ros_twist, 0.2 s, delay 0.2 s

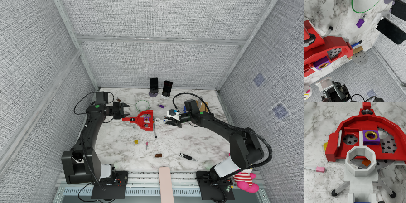R 302 -29 162, 6 88 -47, 100 -2 9, 25. L 341 215 225, 45 -66 -60, 83 6 55, 43. Camera -100 82 882, 62 -2 -79, 0 -100 2

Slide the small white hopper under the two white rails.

right_twist: {linear: {x: 0.003, y: 0.001, z: 0.000}, angular: {x: 0.00, y: -0.01, z: 0.01}}
right_gripper: {position: 0.000}
left_twist: {linear: {x: 0.002, y: 0.036, z: -0.018}, angular: {x: -0.02, y: 0.32, z: -0.04}}
left_gripper: {position: 0.042}
